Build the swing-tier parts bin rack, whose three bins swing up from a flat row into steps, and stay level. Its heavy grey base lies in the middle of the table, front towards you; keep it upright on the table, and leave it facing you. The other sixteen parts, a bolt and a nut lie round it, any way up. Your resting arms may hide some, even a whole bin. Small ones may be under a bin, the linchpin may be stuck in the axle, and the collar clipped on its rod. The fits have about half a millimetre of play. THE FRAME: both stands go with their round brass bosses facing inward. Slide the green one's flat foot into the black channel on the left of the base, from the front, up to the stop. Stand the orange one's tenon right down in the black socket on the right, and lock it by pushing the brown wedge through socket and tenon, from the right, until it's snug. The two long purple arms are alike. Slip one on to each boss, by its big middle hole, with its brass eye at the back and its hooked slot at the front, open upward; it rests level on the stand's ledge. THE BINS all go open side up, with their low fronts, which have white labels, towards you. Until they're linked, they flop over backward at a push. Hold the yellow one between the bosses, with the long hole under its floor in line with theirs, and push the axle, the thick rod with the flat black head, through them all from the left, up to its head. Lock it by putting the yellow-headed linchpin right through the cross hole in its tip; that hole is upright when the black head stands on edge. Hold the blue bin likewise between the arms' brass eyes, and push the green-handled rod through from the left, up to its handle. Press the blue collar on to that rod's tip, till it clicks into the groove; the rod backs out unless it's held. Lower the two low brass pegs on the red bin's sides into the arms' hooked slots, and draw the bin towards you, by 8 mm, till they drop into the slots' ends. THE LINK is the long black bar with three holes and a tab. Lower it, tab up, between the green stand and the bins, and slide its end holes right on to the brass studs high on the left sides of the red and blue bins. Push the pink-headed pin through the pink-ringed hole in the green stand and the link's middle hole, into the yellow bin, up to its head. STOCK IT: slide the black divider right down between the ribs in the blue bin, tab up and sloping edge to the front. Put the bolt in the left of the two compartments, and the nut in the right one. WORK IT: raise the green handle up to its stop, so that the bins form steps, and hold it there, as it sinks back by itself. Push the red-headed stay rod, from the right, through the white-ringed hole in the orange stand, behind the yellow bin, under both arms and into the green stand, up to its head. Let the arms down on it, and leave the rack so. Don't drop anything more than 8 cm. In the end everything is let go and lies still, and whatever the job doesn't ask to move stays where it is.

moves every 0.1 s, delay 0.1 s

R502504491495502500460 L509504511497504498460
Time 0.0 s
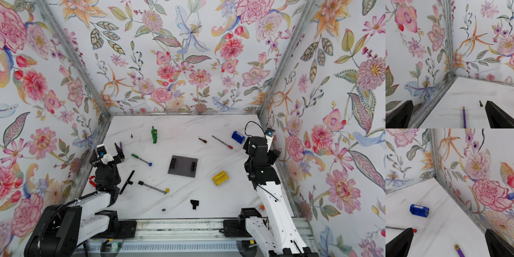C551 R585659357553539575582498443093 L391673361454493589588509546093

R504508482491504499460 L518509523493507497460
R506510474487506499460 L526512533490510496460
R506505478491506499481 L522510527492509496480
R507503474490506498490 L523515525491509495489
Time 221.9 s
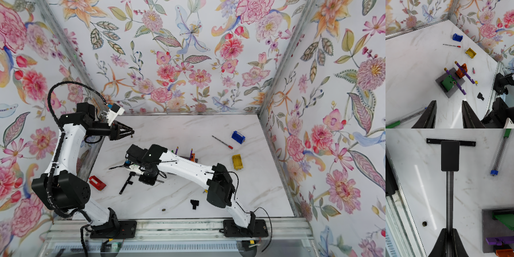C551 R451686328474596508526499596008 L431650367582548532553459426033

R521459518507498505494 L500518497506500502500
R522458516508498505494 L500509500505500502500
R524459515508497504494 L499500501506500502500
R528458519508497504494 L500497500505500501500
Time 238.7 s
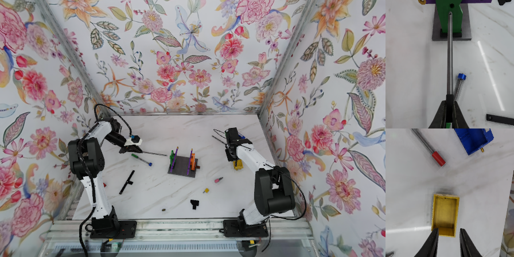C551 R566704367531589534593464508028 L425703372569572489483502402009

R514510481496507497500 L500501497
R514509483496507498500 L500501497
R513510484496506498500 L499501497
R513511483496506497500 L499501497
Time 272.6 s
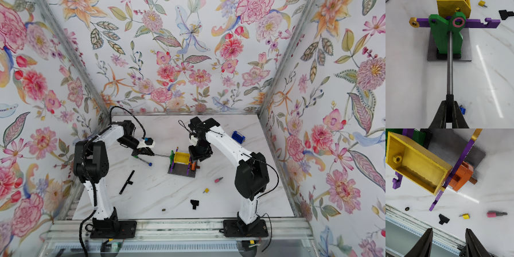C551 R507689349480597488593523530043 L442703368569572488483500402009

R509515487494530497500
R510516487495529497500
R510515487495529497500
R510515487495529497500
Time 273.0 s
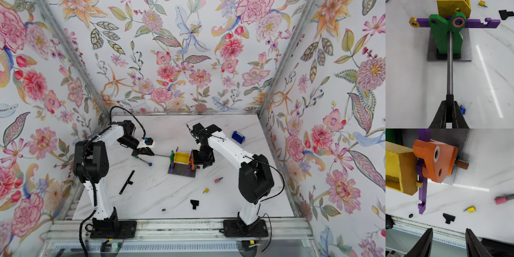C551 R510694344481597485598520506043 L442703368569572488483500402009

R510516486495530497500
R511517485495530497500
R512517485496530496500
R512517485496529496500
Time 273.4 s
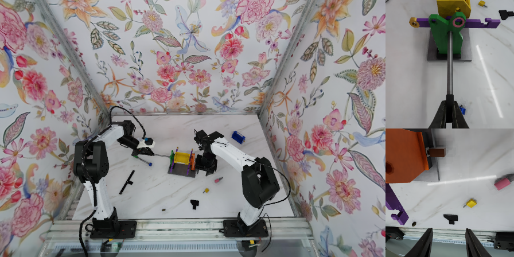C551 R514701338482597482597514478043 L442703368569572488483500402009

R512518484496529495500
R513519483495529495500
R512518484496528495500
R509512489498522497500
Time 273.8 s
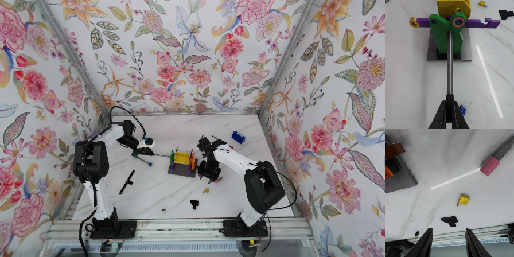C551 R519708330483596480587505450043 L442703368569572488483500402009

R506512493499517498500
R504512496500513498500
R505514496500511498500
R505512496500509498500
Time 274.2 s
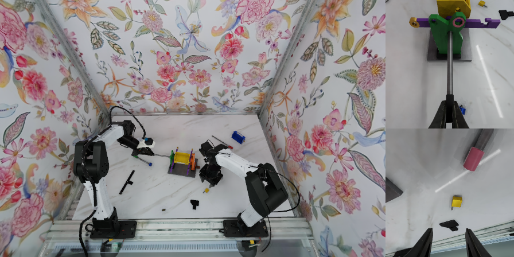C551 R520711327482596480579501438043 L442703368569572488483500402009

R505511496500507499500
R504509497500507499500
R505510496500506499500
R505509496500506498500
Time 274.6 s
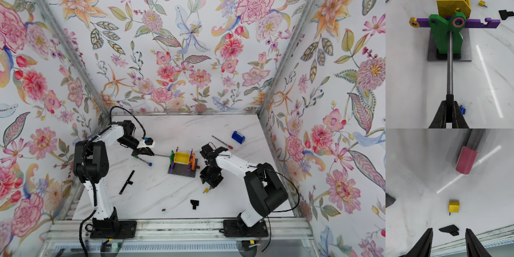C551 R521715326482596480574500433043 L442703368569572488483500402009

R505509495500505498500
R504506496500504498500
R504504497501503499500
R504503497
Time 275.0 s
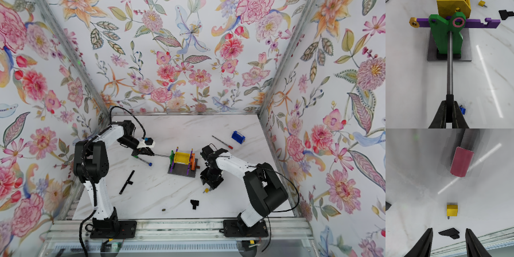C551 R521717326482596480572499430043 L442703368569572488483500402009

R504503497
R504502497
R504501497
R504501497
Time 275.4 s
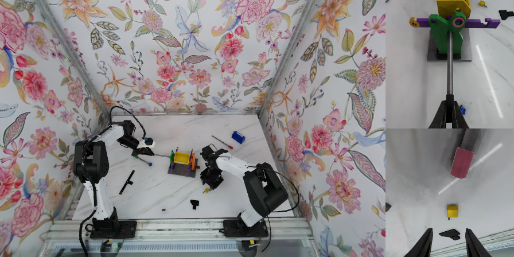C551 R521717326481596480572500430043 L442703368569572488483500402009

R504501497
R504501497
R504501497
R504501497
R504501497
R503500499
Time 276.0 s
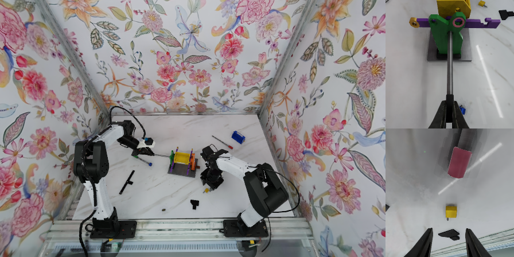C551 R521718325482596480571499430043 L442703368569572488483500402009

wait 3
L501500500
L502500500
L505500500
L508500499
L507500499
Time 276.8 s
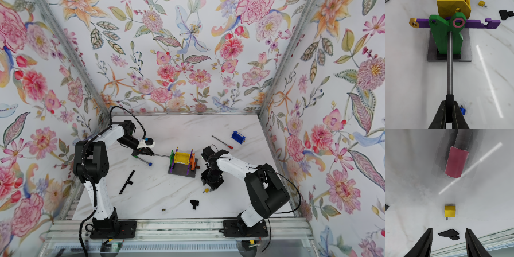C551 R522717325481596481571499429043 L443703368569572488483500402009

L508500499
L508500498
L507501498
L508501498
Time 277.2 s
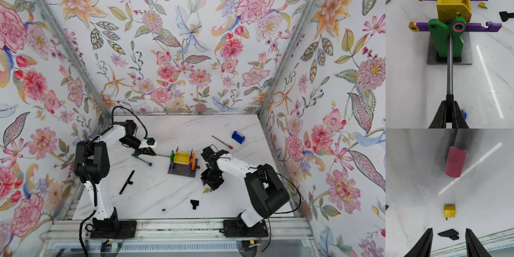C551 R522717325481596481571499429043 L445703368568572487482500402009

L508501498
L507501499
L508501499
L509501498
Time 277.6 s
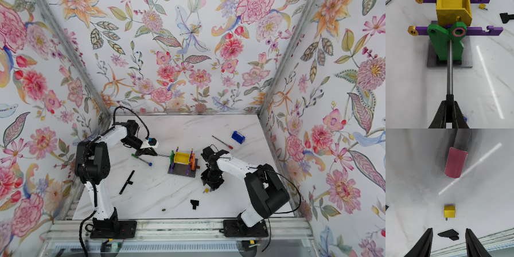C551 R522717325482596481571499429043 L447703368568572487482500402009

L507501499
L508501499
L508501499
L507501499
